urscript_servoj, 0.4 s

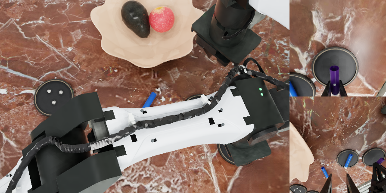R joints 30 108 93 -76 1 75, 303 -128 132, -1 -1 -100, -71 -71 2, 23. L joints -72 137 116 -59 0 0, 162 -177 40, 5 -16 -99, -95 -32 1, 13. Camera 4 2 718, 35 1 -94, 1 -100 -1
servoj([0.5265, 1.8799, 1.6253, -1.3335, 0.0177, 1.3122]) # right
rq_move(191) # right
servoj([-1.2520, 2.3904, 2.0185, -1.0295, -0.0006, -0.0009]) # left
rq_move(220) # left

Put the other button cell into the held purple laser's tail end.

servoj([0.5265, 1.8799, 1.6253, -1.3307, 0.0177, 1.3122]) # right
rq_move(190) # right
servoj([-1.2529, 2.3955, 2.0179, -1.0283, -0.0028, -0.0027]) # left
rq_move(236) # left
